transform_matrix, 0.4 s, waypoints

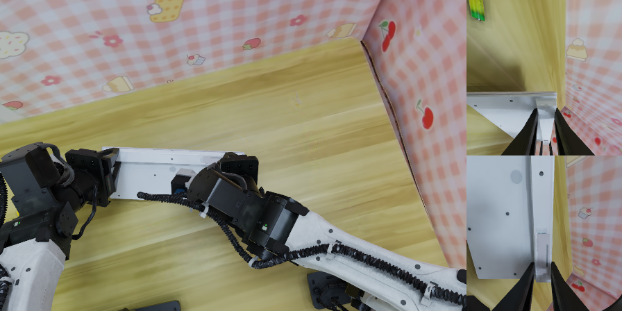R 274 -19 103, 66 7 -75, 74 -17 64, 24. L 326 201 100, 56 -36 -74, 74 -16 65, 24. Camera 141 0 758, 22 -4 -98, -19 -98 0
right matrix: 0.085 0.745 0.662 0.274 0.983 -0.172 0.068 -0.019 0.165 0.645 -0.746 0.103; gripper: 0.024
left matrix: 0.355 0.745 0.565 0.326 0.918 -0.164 -0.361 0.201 -0.176 0.647 -0.742 0.100; gripper: 0.024

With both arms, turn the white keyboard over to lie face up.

right matrix: 0.052 0.523 0.851 0.285 0.984 -0.173 0.046 -0.019 0.171 0.834 -0.524 0.141; gripper: 0.000
left matrix: 0.420 0.520 0.744 0.337 0.902 -0.144 -0.408 0.199 -0.105 0.842 -0.529 0.140; gripper: 0.000
